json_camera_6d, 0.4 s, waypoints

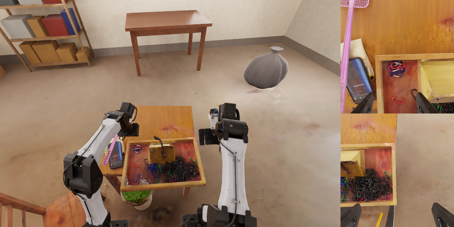R 189 113 690, -2 27 96, 100 -3 3, 95. L -221 114 867, -1 38 92, 100 -2 1, 58. Camera 876, 0 -70 -72
{"right": {"position": [0.189, 0.113, 0.690], "rotation": [-0.036, -0.963, 0.267, 0.999, -0.028, 0.034], "gripper": 0.095}, "left": {"position": [-0.221, 0.114, 0.867], "rotation": [-0.020, -0.924, 0.382, 1.000, -0.016, 0.013], "gripper": 0.058}}

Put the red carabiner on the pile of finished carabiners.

{"right": {"position": [0.189, 0.113, 0.690], "rotation": [-0.037, -0.963, 0.267, 0.999, -0.029, 0.034], "gripper": 0.095}, "left": {"position": [-0.221, 0.115, 0.870], "rotation": [-0.014, -0.925, 0.380, 1.000, -0.007, 0.019], "gripper": 0.058}}
